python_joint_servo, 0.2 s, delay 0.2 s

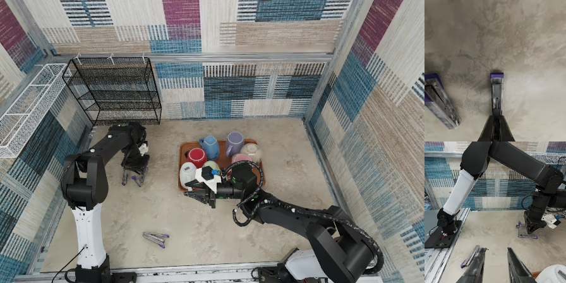R joints 37 78 34 37 -48 -5, 223 16 228, 9 99 -7, 100 -9 0, 27. L joints -8 127 103 -68 0 0, 412 247 41, -5 0 -100, -14 -99 1, 8. Camera -123 -58 883, 64 -1 -77, -3 -100 -2
right.servo_j([0.638, 1.360, 0.597, 0.651, -0.836, -0.095])
right.gripper.move(0.027)
left.servo_j([-0.133, 2.214, 1.795, -1.195, 0.008, 0.005])
left.gripper.move(0.008)

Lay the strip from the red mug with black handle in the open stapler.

right.servo_j([0.638, 1.360, 0.597, 0.651, -0.836, -0.093])
right.gripper.move(0.028)
left.servo_j([-0.133, 2.243, 1.798, -1.185, 0.011, 0.014])
left.gripper.move(0.005)
